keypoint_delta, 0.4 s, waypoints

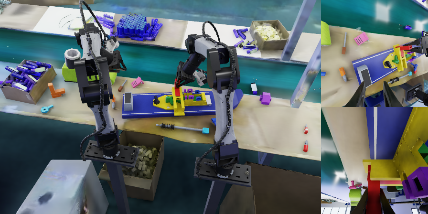R 78 890 940, -44 90 -3, 6 0 -100, 18. L -165 780 914, 49 81 31, 87 -45 -19, 31. Camera 970, 0 74 67, 100 0 0

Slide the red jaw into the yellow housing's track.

R500500499499500514500500487 L500500500504498500496502501
